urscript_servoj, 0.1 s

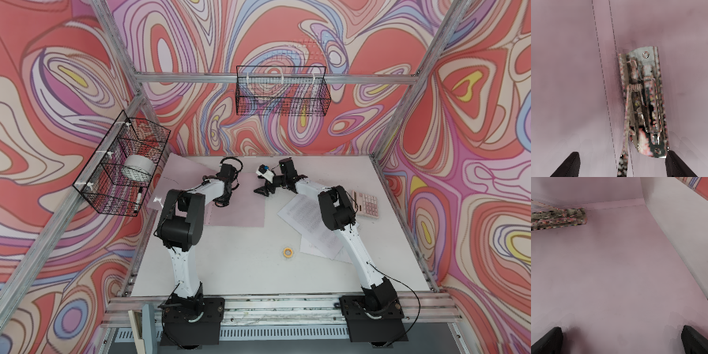R joints 26 158 124 -2 -45 -28, 537 91 18, 20 88 -42, 98 -22 0, 88. L joints -13 115 76 -32 -27 8, 439 285 48, 38 38 -84, -17 -87 -47, 64. Camera -115 72 873, 63 -2 -78, -2 -100 1
servoj([0.4589, 2.7658, 2.1638, -0.0420, -0.7840, -0.4929]) # right
rq_move(23) # right
servoj([-0.2189, 1.9998, 1.3220, -0.5529, -0.4674, 0.1404]) # left
rq_move(87) # left

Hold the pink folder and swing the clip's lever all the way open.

servoj([0.4597, 2.7706, 2.1586, -0.0837, -0.7433, -0.4836]) # right
rq_move(22) # right
servoj([-0.2827, 2.0498, 1.3248, -0.5427, -0.7542, 0.1855]) # left
rq_move(85) # left
